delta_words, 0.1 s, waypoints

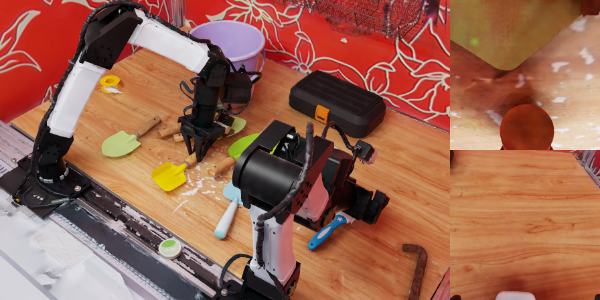R 304 788 771, 70 44 57, 67 -13 -73, 92. L -65 838 943, -17 95 -25, 76 -3 -65, 21. Camera 856, 0 66 75, 100 -1 0

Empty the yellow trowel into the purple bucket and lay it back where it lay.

R right 0 L right 0 tipaway 0 close 9
